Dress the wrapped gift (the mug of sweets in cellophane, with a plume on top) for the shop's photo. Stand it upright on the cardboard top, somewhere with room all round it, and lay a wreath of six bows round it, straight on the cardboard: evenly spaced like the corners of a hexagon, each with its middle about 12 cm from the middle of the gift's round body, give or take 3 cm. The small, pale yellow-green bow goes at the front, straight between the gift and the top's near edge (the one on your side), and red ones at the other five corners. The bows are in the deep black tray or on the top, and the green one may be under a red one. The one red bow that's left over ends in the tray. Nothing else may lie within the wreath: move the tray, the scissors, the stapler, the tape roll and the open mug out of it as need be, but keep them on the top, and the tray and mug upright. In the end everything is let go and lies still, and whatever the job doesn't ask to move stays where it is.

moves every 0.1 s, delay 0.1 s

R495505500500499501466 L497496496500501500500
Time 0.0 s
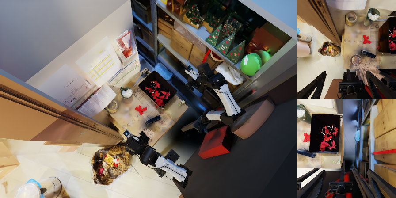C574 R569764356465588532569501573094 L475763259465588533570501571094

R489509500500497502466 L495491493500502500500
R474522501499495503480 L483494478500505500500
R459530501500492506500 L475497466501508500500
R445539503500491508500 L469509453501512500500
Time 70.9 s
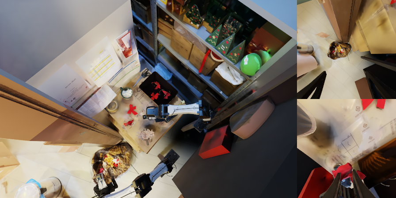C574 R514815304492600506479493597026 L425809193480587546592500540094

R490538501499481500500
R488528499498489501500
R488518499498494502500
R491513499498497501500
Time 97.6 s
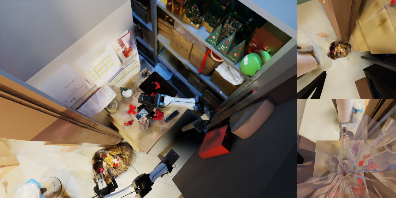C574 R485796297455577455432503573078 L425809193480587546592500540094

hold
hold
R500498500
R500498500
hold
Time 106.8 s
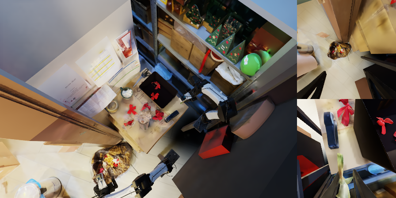C574 R566817335450582471452502588028 L425809193480587546592500540094

R473484487
R458484476
R447491464498502499500
R441496463498505499500
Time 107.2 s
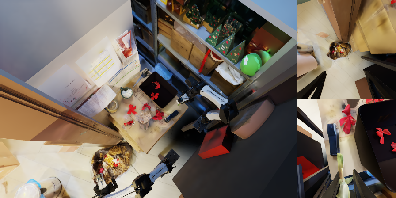C574 R558813329451582469447501585028 L425809193480587546592500540094

R439499462499508499500
R439500462500510499500
R439501460501511500500
R438502459501512501500
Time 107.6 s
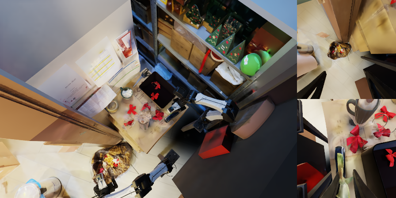C574 R541812311455582466444504583028 L425809193480587546592500540094

R438503457502512502500
R438503455502512503500
R440507453502511504500
R441511451502511504500
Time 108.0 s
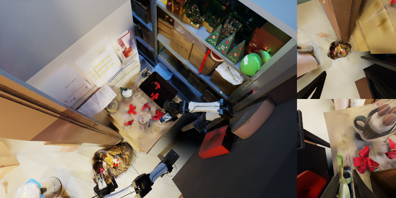C574 R526814293457584467445505583028 L425809193480587546592500540094

R446521458501510505500
R450529465501510506500
R461534483501509506500
R469534494501508507500
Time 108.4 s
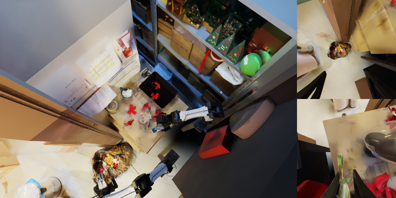C574 R515823278459586469447505585028 L425809193480587546592500540094

R476524500501506508500
R483520501501504508500
R488513501501503506500
R491509500501503505500
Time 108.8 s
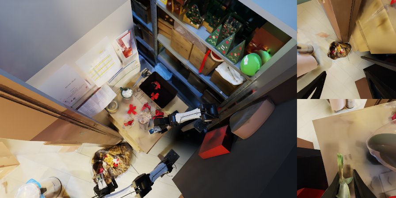C574 R510830277455585471450504587028 L425809193480587546592500540094

R492507500501503504514
R494508501501503503507
R495508501501502502523
R496509501501502502517
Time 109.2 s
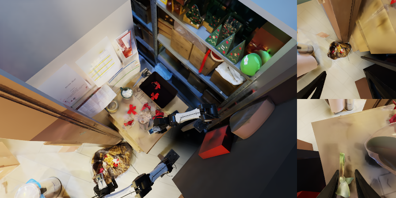C574 R509830277453583471451503587040 L425809193480587546592500540094

R497508500501502501511
R498504500
R497500499
R498499499
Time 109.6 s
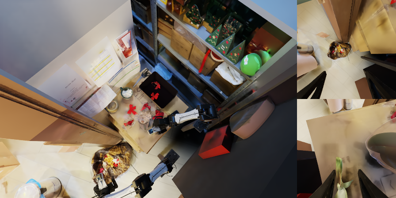C574 R509833277452583473452502588052 L425809193480587546592500540094

hold
hold
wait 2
R504485501 L502490500499496499500
R507470503 L505481501498492498500
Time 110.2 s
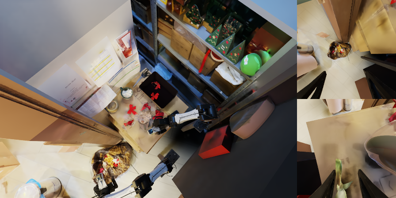C574 R508832277451583473453501588052 L425809193480587546592500540094

R513449507 L517479503496479495500
R514428510 L529478504493468494500
R520417519500510505508 L541482506491456495500
R529420527501521505508 L540486505489448498500
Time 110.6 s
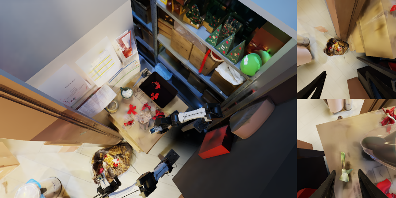C574 R512820278451583473453501588053 L434806196480589540582493557094

R539439545503531502506 L539493502490443501500
R541454560503538501500 L535497498491439504500
R537477576504542501500 L532500495493438507500
R535495585506544500500 L530499494494438510500
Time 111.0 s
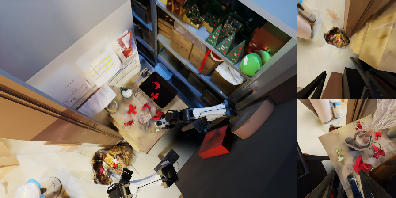C574 R520798290439578489478497598058 L453805202469593520544496590094

R527504589507544501500 L522499492496445512500
R519502588508543504500 L516499490497451514500
R509498589509543507500 L505502487498462512500
R502494589510543511500 L498506487498471511500
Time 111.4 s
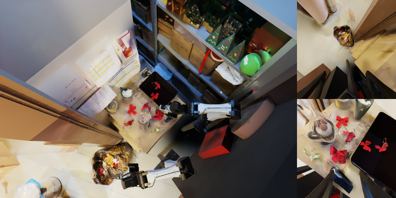C574 R529801316442579521522491597058 L465807204459591499497500600094

R492496589510543513500 L492502487497481508500
R487502589510543513500 L490499489497488507500
R481507586509542514500 L489493490496492507500
R475505584510541517500 L490493491496495506500
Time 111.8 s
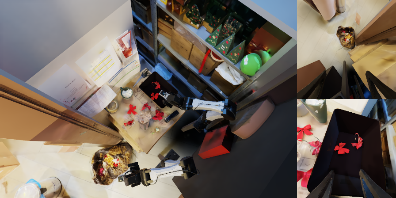C574 R528807342454574549561486578058 L466809203457590493480498598094

R473501571511537520500 L492494492496496505500
R474500560512534521500 L492495492496497505500
R482497540510527518500 L493495494497498504500
R489494528509521515500 L496497496498499503500
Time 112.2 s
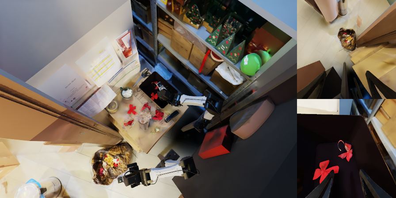C574 R522817360468567567584487553058 L464808202454588490477499597094

R494486520507514512500 L498498498
R496482515506510509500
R497482512505507506500
R497485510504505505500
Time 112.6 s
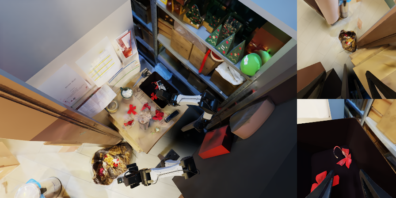C574 R520818364472562573591492542058 L463808201452587488476500597094

R498486510504504504500
R498488509504503503500
R498489507503502502500
R498492505502502502500
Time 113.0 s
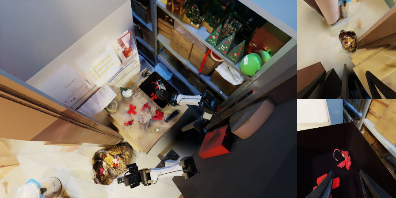C574 R520816365472560575592494540058 L463808201452587488476500597094

R500496503
R501499502
hold
hold
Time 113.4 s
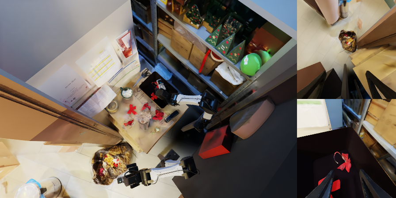C574 R519815366472558576592494538058 L463808201452587488476500597094

hold
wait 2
R499507502499500499494
R498514505498500499494
R495529511496499498495
